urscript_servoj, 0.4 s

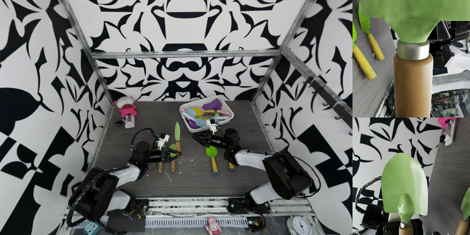R joints 24 87 31 51 -47 72, 301 -38 200, 33 94 -5, 22 -13 -97, 37. L joints -25 76 18 52 58 -69, 209 49 174, 12 -99 -7, -25 -10 96, 23. Camera -120 64 884, 63 -1 -78, -1 -100 0
servoj([0.4171, 1.5224, 0.5496, 0.8940, -0.8181, 1.2582]) # right
rq_move(157) # right
servoj([-0.4441, 1.3204, 0.3058, 0.9079, 1.0148, -1.2086]) # left
rq_move(194) # left

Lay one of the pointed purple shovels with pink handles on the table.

servoj([0.3714, 1.6013, 0.9546, 0.1415, -0.5656, 1.3154]) # right
rq_move(155) # right
servoj([-0.3558, 1.1160, 0.4391, 0.1644, 1.0626, -0.8615]) # left
rq_move(255) # left
